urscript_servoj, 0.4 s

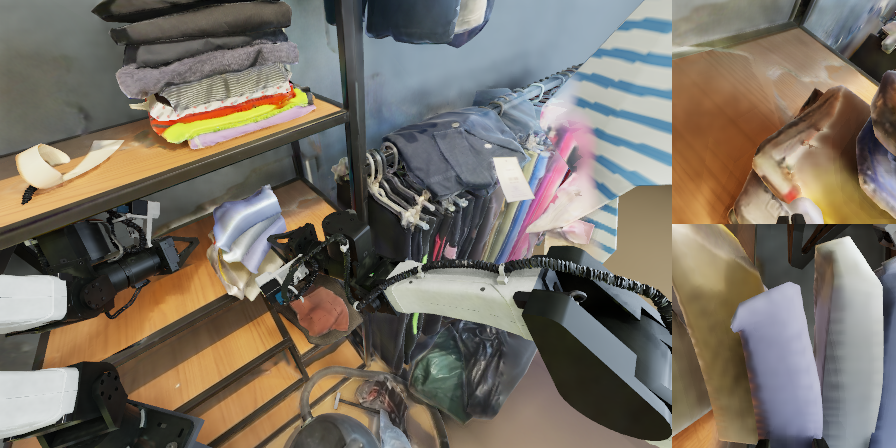R joints 61 161 125 31 -13 -91, 327 266 99, 27 96 -8, 3 7 100, 19. L joints 28 70 13 29 37 -4, 309 451 100, 91 -20 -38, -6 -94 34, 2. Camera -4 25 477, 71 23 -67, 21 -97 -11
servoj([1.0597, 2.8078, 2.1896, 0.5397, -0.2327, -1.5798]) # right
rq_move(203) # right
servoj([0.4889, 1.2202, 0.2190, 0.5110, 0.6443, -0.0719]) # left
rq_move(250) # left

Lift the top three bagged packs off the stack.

servoj([1.0583, 2.7902, 2.1987, 0.5682, -0.2344, -1.5744]) # right
rq_move(255) # right
servoj([0.5214, 1.2231, 0.2407, 0.4745, 0.6566, -0.0631]) # left
rq_move(252) # left
